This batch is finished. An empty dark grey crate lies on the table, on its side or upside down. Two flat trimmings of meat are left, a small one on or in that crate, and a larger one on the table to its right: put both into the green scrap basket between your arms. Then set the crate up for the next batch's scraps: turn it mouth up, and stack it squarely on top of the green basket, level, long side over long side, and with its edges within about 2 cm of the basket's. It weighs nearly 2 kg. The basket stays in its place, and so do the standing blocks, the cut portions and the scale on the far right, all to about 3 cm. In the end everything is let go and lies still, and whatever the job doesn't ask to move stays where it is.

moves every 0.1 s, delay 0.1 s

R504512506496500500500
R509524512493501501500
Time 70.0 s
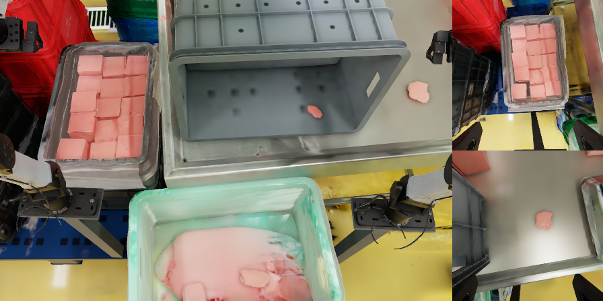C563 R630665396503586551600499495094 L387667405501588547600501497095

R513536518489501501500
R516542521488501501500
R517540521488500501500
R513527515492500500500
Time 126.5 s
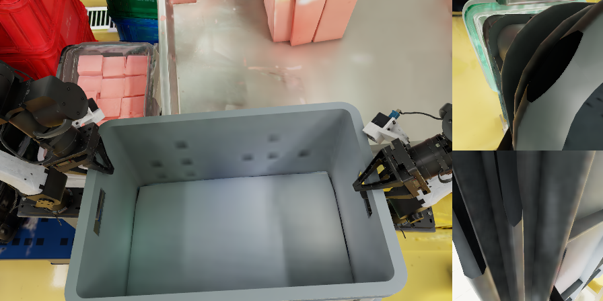C563 R559652308421557476560579492033 L447667324547586479588454507024

R509530506510504490490 L509483481487498491490
R509530505510504490490 L509483481487498491490
R509529504510503491490 L509483481487498491490
R509529506510503491490 L509483483487498491490
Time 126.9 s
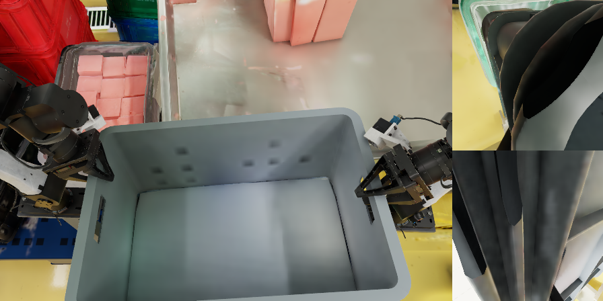C563 R560652306422558475561579491033 L448667320546585476588454508024

R508528509511504491490 L509482487488498491490
R508527511511504492490 L509482489489497490490
R507526512511504492490 L508482490490497490490
R507526512511504492490 L509482491490497490490
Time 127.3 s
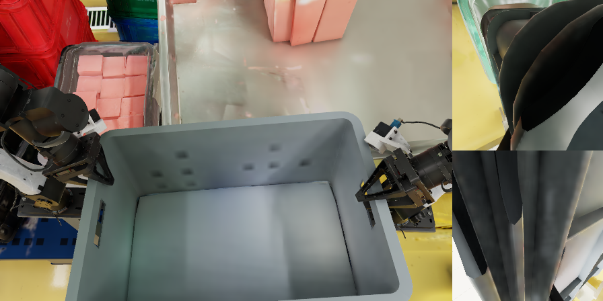C563 R560653304423558475562578491033 L448667319546585474589454508024

R507526512511504492490 L508481492490497491490
R507526513511504492490 L508482493491497491490
R507526513511504492490 L508482493491497491490
R507526513511504492490 L508482493491497491490
R507526513511504492490 L508482493491497491490
R507526513511504492490 L508482493491497491490
R507526513511504492490 L508482493491497491490
R507526513511504492490 L508482493491497491490
R507526513511504492490 L508482493491497491490
R500500500500500500490 L500500500500500500490
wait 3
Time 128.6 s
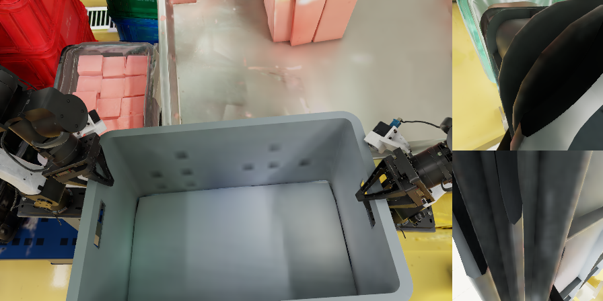C563 R560653304423558474562578492032 L448667318546585473589454509024

hold
hold
hold
hold
hold
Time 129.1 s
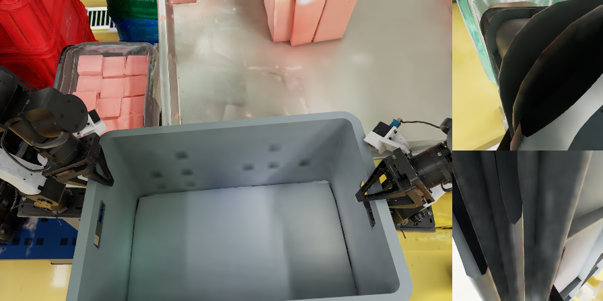C563 R560653304423559474562578491032 L448667318546585473589454509024

hold
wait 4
R501508502502500501490 L501501500501499501490
R502515503504499502490 L501503499503499502490
R503524504506498504490 L501505499505498503490
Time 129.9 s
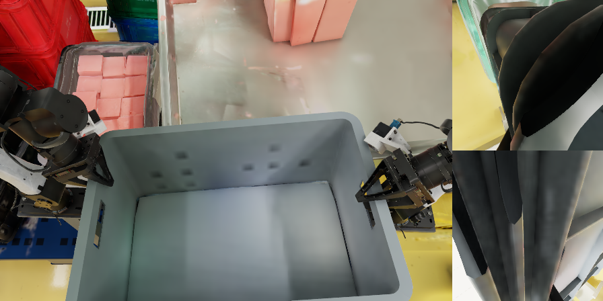C563 R560653304423558474562578491032 L448667318546585473589455509024

R505530506508498505490 L503507500507497504490
R504523507507499504490 L503505502506498503490
R503521507507499503490 L502505503507498503490
R502519507507499503490 L501504503507499502490
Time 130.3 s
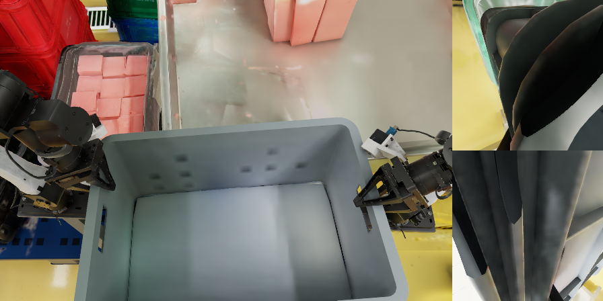C563 R562660305421556475559580495032 L448669317543587477590458509024

R501521507507499504490 L500504502507498503490
R501518507507499503490 L500503504507499502490
R500516507507499503490 L500502504507499502490
R499514506507500503490 L499502505507499502490
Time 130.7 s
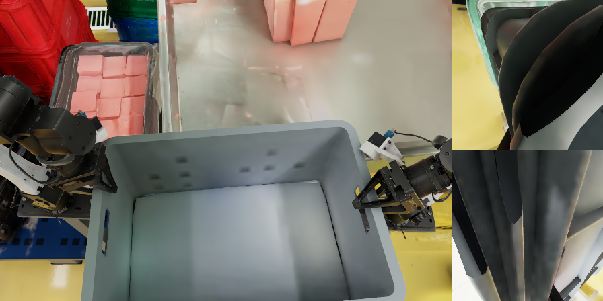C563 R562665305420555475557582498032 L449671316541589480591460509024

R499515506507500503490 L499501504507499502490
R499514506507500503490 L499501505507500502490
R499514507507500503490 L499501506507500502490
R498513507507500503490 L498501506507500502490
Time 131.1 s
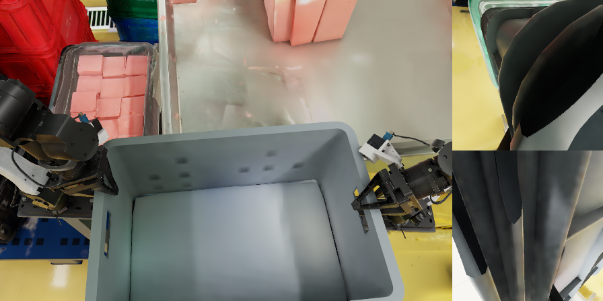C563 R563668306420554475556583500032 L449672316540590482592461509024

R498510506507500502490 L498500506507500501490
R497508505507500502490 L498499506506500501490
R497506505506501501490 L497499506506500501490
R497506505506501501490 L497498507506500500490
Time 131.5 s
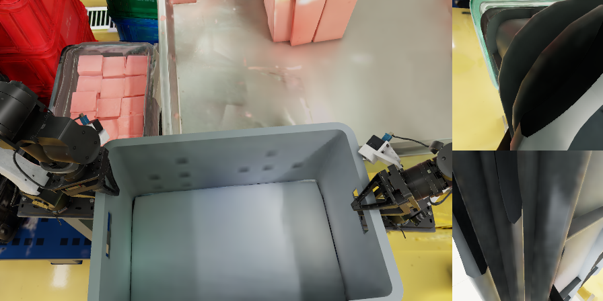C563 R563669306419554475555583501032 L449672315539590483592462509024

R497506505506501501490 L497498507506500500490
R497506505506501501490 L497498507506500500490
R497506505506501501490 L497498507505500501490
R497506505506501501490 L498498507505500500490
R497506505506501501490 L497498507505501501490
R497506505506501501490 L497499507505500501490
R497506505506501501490 L497498507505501500490
R497506505506501501490 L497498507505500500490
R497506505506501501490 L497499507505500500490
R497511506507501501490 L497504508506501501490
R496517507507501502490 L497510509507501501490
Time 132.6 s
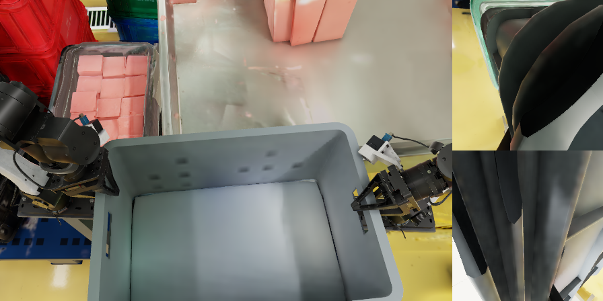C563 R563669306419554476555583501032 L449672315539590483592462509024

R495527509508501502490 L496519512508501501490
R495533511509501501490 L496528514509501501490
R495526510509501501490 L496523514509501500490
R495523511508501501490 L496520515508501500490
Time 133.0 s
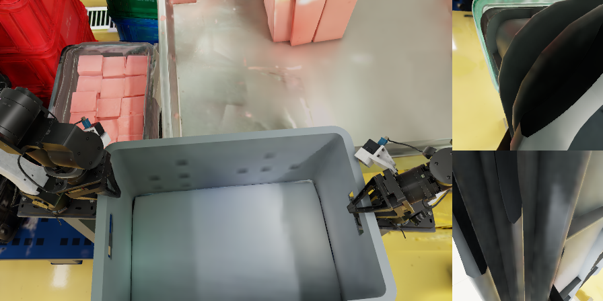C563 R563675307419553477554584503032 L449677316538591485592462508024

R496521512508501501490 L496519515507501500490
R496522513507501501490 L496520516507501500490
R496519511507501501490 L496517515507501500490
R496517510506501501490 L496514513506501501490
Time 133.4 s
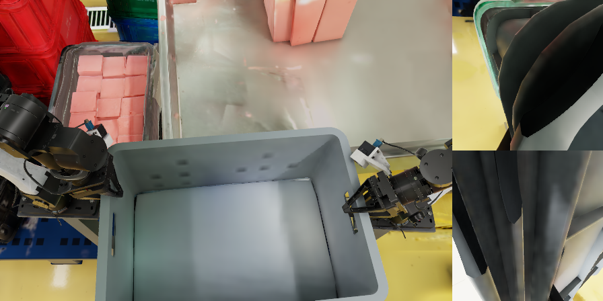C563 R563680309419554478555584505032 L449682318539591487592462507024

R496515509506501501490 L496513512506501501490
R496515509506501501490 L496513512505501501490
R496515509505501501490 L496513512505501500490
R496515509505501501490 L495513511505501501490
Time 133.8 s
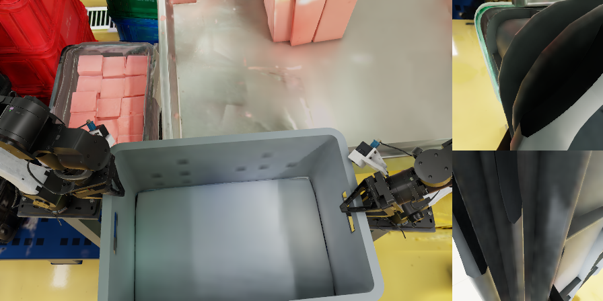C563 R563684310419554479555584505032 L449685320539591488592462507024

R496513508505501501490 L495511510505501501490
R496509507505501501490 L496507509505501501490
R496507506505501501490 L496506508505501501490
R496506506505501501490 L496505508504501501490
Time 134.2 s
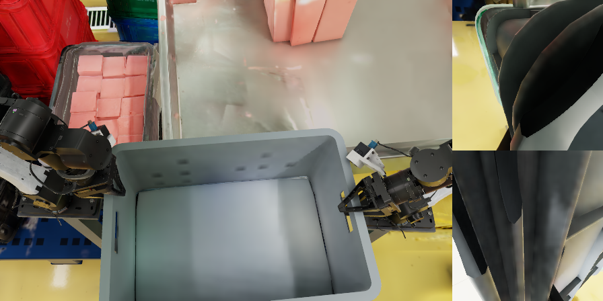C563 R562685311419554479554584506032 L448687321538592488592462507024

R497506506505501501490 L496505508504501501490
R497506506505501501490 L496505507505501501490
R497505505505501501490 L496504507505501501490
R498504505505501501490 L497503507505501500490
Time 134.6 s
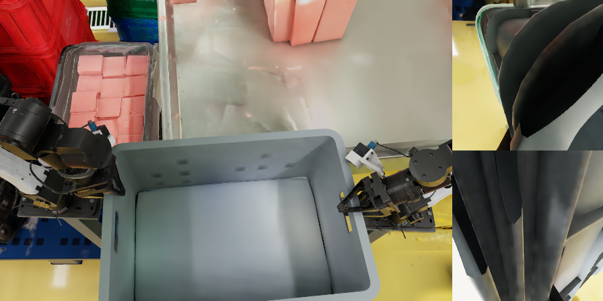C563 R562686311419554479554584505032 L448687321538592488592462507024

R498503505505501501490 L497503507505501500490
R499501505505501501490 L497502506505501500490
R499501505505501501490 L498502507505501500490
R499500505505501501490 L498502507505501500490
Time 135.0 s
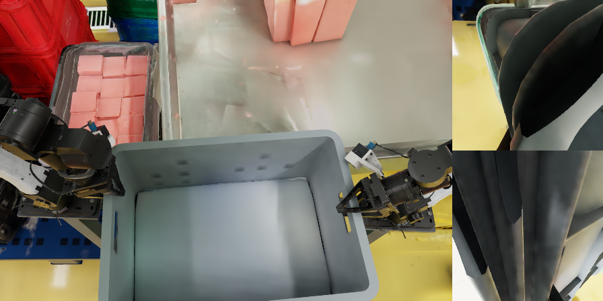C563 R562687311418554479554584505032 L448688321538592488592462507024

R499500506505501501490 L498502506505501500490
R499500505505501501490 L498502506505501500490
R499500505505500501490 L498502507505501500490
R499500505505501501490 L498502507505501500490
R499500505505500501490 L498502506505501500490
R499500505504501501490 L498501506505501500490
R499500505504500501490 L498502507505501500490
R499505505505500501490 L498507507505501500490
R499510505505500500490 L498512507505501500490
R500515504505501500490 L498517507505501500490
R500516504505501500490 L499517507506501500490
R500513505505501500490 L499513507506501500490
